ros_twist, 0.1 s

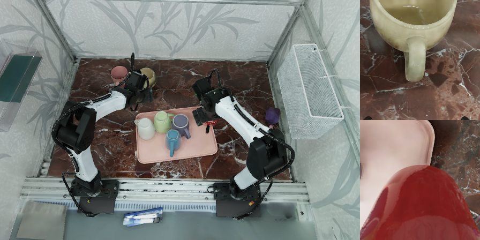R 292 -184 151, 26 -12 -96, 31 -93 20, 86. L 439 131 90, 59 -11 -80, 1 -99 14, 74. Camera -163 -46 989, 46 -1 -89, 2 -100 2

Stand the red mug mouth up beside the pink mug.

right_twist: {linear: {x: 0.079, y: 0.014, z: 0.072}, angular: {x: 0.15, y: -0.53, z: -0.35}}
right_gripper: {position: 0.045}
left_twist: {linear: {x: -0.021, y: -0.007, z: 0.027}, angular: {x: -0.44, y: 0.02, z: -0.02}}
left_gripper: {position: 0.076}
